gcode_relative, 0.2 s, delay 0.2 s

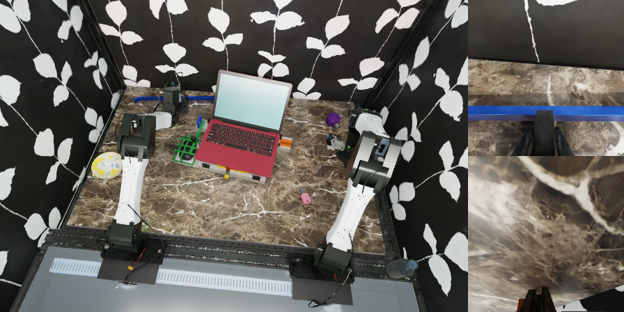R 378 -441 31, -21 -18 -96, 64 -77 0, 6. L 668 290 16, 86 8 -51, 10 -99 1, 16. Camera -175 -28 909, 54 4 -84, 9 -100 2

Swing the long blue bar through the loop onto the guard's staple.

T1 G91 G1 X3.6 Y3.2 Z6.4 A0.4 B-4.7 C-2.7 S0.0
T2 G91 G1 X-19.5 Y13.1 Z18.4 A0.0 B3.9 C-0.8 S0.0
